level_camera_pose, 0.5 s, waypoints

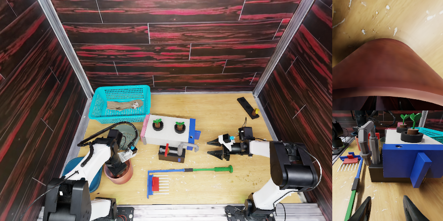R 208 784 394, -97 20 13, 13 0 99, 45. L -238 830 304, -2 100 -1, 68 0 -73, 31. Camera 882, -1 78 63, 100 1 0
R552696348403520513513500599045 L440708326498600499568500427031

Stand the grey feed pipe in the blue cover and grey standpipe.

R552696348403520513513500599046 L445691326499600495563496422031
